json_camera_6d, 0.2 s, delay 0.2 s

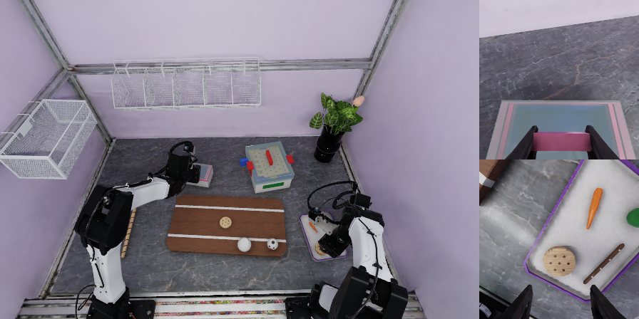R 298 285 824, -11 53 84, 76 -50 42, 57. L -193 36 1023, 14 -21 97, 98 15 -11, 46. Camera 881, -1 -64 -77
{"right": {"position": [0.298, 0.285, 0.824], "rotation": [-0.643, -0.684, 0.343, 0.757, -0.503, 0.417], "gripper": 0.057}, "left": {"position": [-0.193, 0.036, 1.023], "rotation": [0.118, -0.967, -0.226, 0.983, 0.146, -0.114], "gripper": 0.046}}

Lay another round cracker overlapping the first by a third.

{"right": {"position": [0.295, 0.289, 0.834], "rotation": [-0.642, -0.699, 0.315, 0.754, -0.502, 0.423], "gripper": 0.058}, "left": {"position": [-0.193, 0.036, 1.023], "rotation": [0.118, -0.967, -0.226, 0.983, 0.146, -0.113], "gripper": 0.001}}
